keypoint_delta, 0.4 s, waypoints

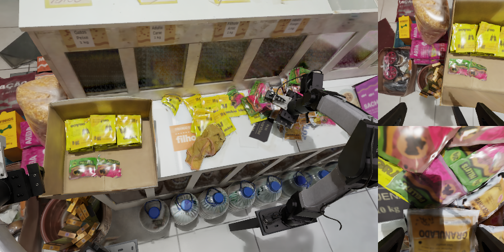R 464 753 474, -3 93 38, 42 -33 84, 91. L -333 558 133, -14 83 54, 96 -1 26, 90. Camera 815, 10 89 45, 99 -11 0

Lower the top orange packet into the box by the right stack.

R503503507496500492506502498 L500500500505500501496500499
